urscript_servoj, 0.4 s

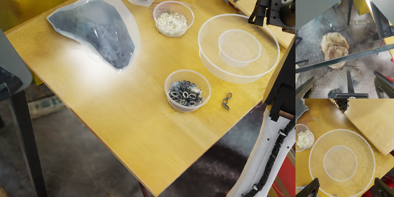R joints -41 130 124 -59 -19 -15, 441 -510 146, 51 0 -86, -32 -93 -18, 93. L joints 12 76 98 -84 5 10, 270 244 312, 46 1 -89, 2 -100 -1, 93. Camera -107 74 835, 50 -27 -83, -32 -94 11
servoj([-0.7153, 2.2756, 2.1658, -1.0380, -0.3376, -0.2681]) # right
rq_move(2) # right
servoj([0.2160, 1.3346, 1.7061, -1.4731, 0.0871, 0.1772]) # left
rq_move(0) # left

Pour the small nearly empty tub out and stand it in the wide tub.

servoj([-0.7142, 2.2838, 2.1677, -1.0405, -0.3378, -0.2685]) # right
rq_move(0) # right
